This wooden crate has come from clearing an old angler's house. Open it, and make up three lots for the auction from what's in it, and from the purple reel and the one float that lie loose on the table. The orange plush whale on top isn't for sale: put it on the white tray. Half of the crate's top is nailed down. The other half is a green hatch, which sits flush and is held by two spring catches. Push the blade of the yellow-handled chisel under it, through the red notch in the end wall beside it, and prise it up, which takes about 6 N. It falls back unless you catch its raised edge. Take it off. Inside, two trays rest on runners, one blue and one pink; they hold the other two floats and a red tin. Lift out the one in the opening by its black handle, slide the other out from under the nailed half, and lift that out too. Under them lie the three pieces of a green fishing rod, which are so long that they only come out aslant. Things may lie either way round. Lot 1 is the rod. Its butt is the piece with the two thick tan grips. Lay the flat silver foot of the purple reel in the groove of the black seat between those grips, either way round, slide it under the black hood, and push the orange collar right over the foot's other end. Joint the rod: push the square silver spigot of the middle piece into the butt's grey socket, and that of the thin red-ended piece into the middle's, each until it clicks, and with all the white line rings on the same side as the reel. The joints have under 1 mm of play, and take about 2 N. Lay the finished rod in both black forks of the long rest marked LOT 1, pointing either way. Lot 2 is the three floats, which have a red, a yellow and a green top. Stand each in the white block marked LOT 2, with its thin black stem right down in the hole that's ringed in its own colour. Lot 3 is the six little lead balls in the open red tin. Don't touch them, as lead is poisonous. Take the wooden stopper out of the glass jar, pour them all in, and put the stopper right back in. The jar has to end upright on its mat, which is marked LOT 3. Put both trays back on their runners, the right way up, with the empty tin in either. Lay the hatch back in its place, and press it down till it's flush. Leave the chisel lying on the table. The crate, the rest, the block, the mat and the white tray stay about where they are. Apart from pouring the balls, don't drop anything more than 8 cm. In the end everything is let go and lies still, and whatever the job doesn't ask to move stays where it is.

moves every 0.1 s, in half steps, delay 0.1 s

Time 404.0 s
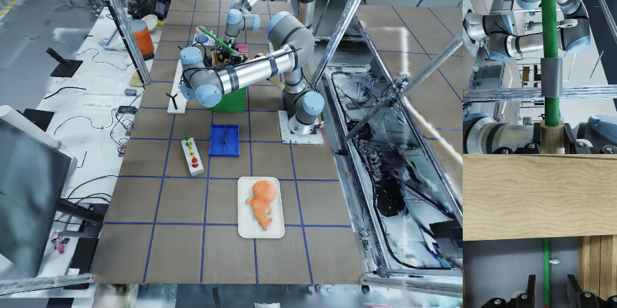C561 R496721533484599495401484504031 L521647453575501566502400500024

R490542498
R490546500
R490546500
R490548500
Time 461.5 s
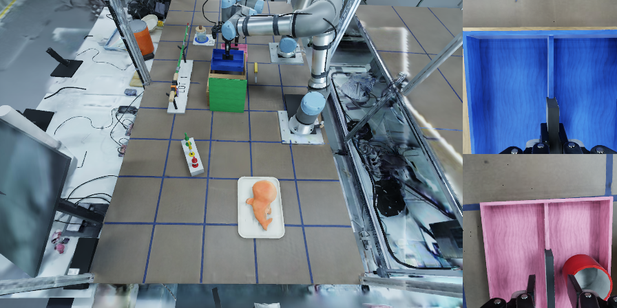C561 R517734618500600500495500400032 L501710545499600500504500600011

hold
hold
hold
hold
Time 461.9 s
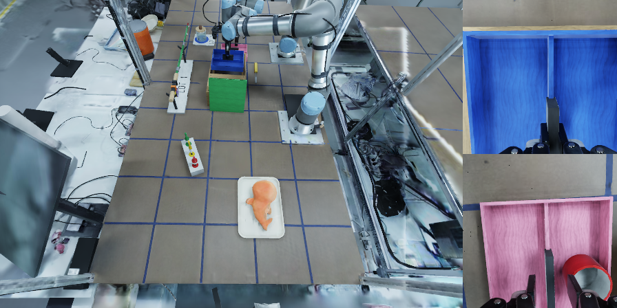C561 R517734618500600500495500400032 L501710545500600500504500600011

hold
L500506498
L502512498
L502516498
L502520498
L502520498
L502520500
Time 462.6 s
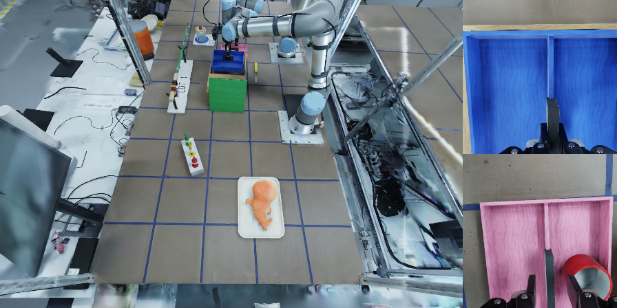C561 R517734618500600500495500400032 L501712545500600500504500600011

L502518500
L500514500
L500514500
L500512500
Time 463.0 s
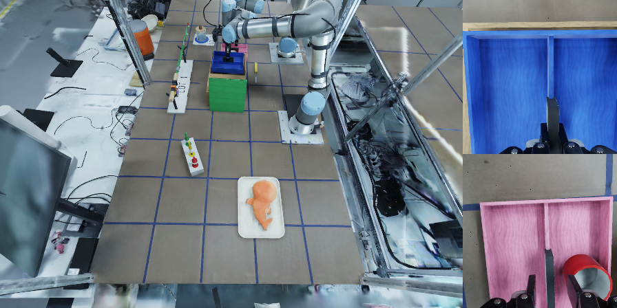C561 R517734618500600500495500400032 L502714545500600500504500600011

L500512500
L500512500
L500510500
L500510500
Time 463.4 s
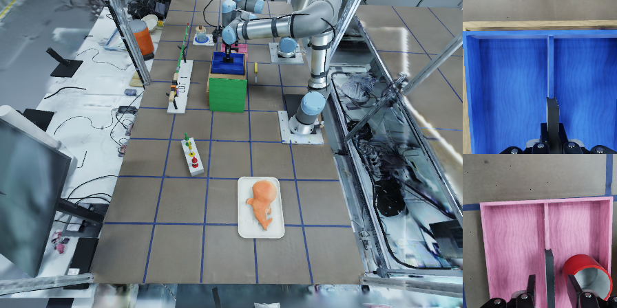C561 R517734618500600500495500400032 L501715545500600500504500600011

L500510500
L500508500
L500508500
L500508500
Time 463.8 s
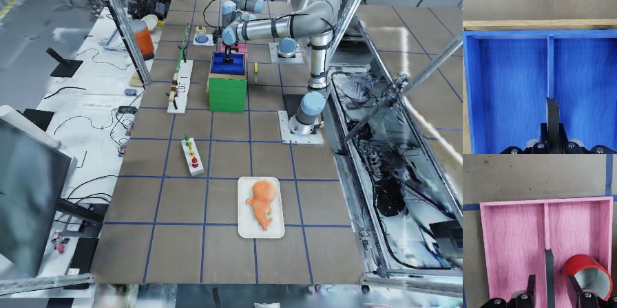C561 R517734618500600500495500400032 L501717545500600500504500600011

L500508500
L500508500
L500508500
L500508500
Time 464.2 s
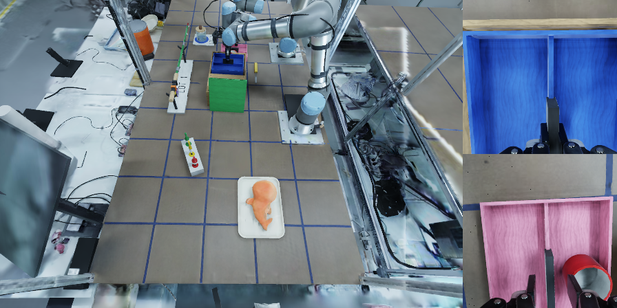C561 R517734618500600500495500400032 L501717545500600500504500600011

L500508500
L500506500
L500506500
hold
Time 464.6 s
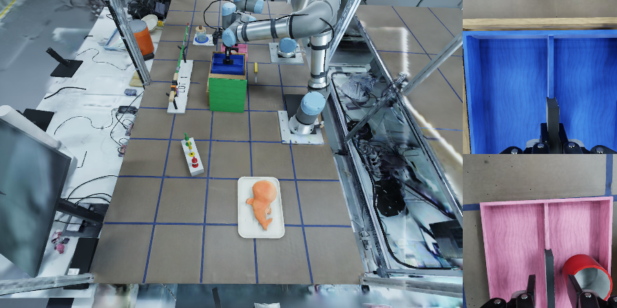C561 R517734618500600500495500400032 L501718545500600500504500600011

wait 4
L500508500500500498490
L500516500
L500522500
L500528500
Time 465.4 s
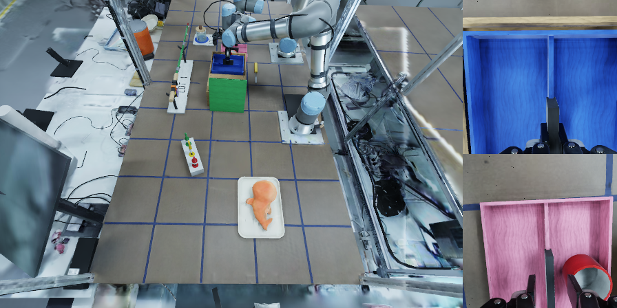C561 R517734618500600500495500400032 L502720545500600500504500600011

L500530498
L500532498
L500532498
L500530500
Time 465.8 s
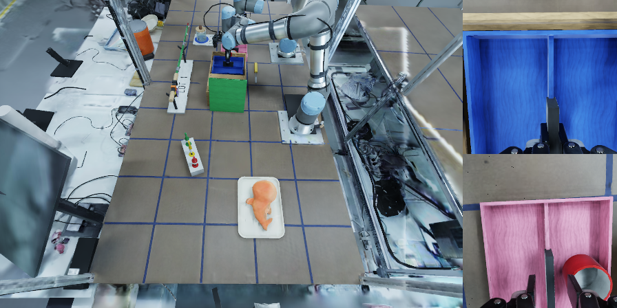C561 R517734618500600500495500400032 L502723545500600500504500600011

L500530500
L500530500
L500530500
L500532500
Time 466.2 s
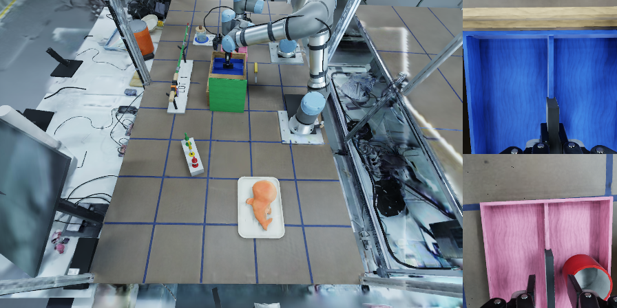C561 R517734618500600500495500400032 L502727545500600500504500600011

L500528498
L500524496
L500518492
L498514488
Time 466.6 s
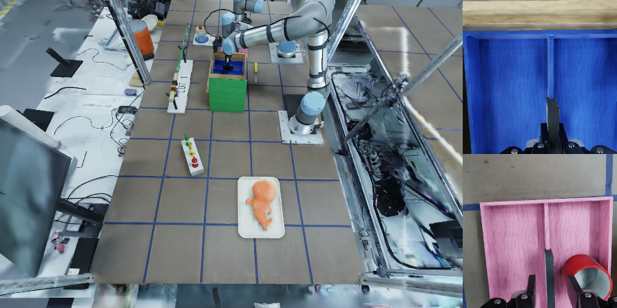C561 R517734618500600500495500400032 L502730545500600500504500600011

L498508482
L497506476
L497502472
L497498470
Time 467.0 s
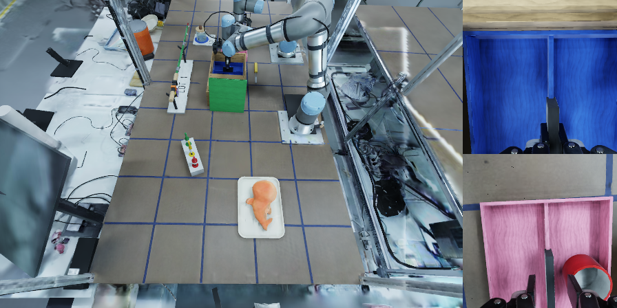C561 R517734618500600500495500400032 L502732543501600500504500600011

L497496470
L497496472
L497496474
L499496476
